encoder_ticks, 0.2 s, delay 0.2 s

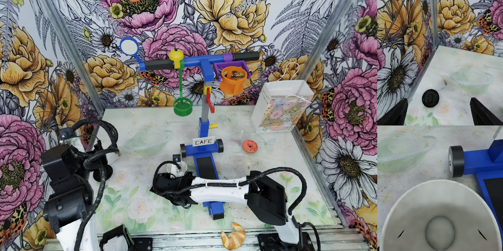R joints 71 121 89 -33 45 60, 263 110 81, 76 5 -65, 4 -100 -3, 78. L joints 25 42 63 -45 6 3, 237 395 332, 86 28 -42, 31 -95 0, 82. Camera -109 72 860, 64 -2 -77, -3 -100 0
2858,3430,3058,1672,2558,2727,78,2332,2526,2760,1531,2115,2079,82

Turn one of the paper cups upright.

2858,3426,3049,1676,2554,2722,94,2332,2526,2760,1531,2115,2079,82
